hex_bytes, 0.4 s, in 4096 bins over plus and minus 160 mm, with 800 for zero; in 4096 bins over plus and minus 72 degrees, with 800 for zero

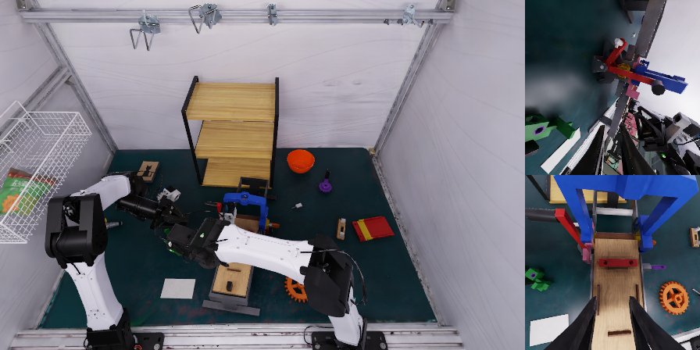R -87 721 370, 15 81 56, 98 -7 -17, 44. L -251 758 466, 89 45 -9, 46 -88 14, 21. Camera 873, 0 75 66, 100 0 0

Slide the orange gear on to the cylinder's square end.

5ADBBE75D80B50282E81A800800800800800800C52
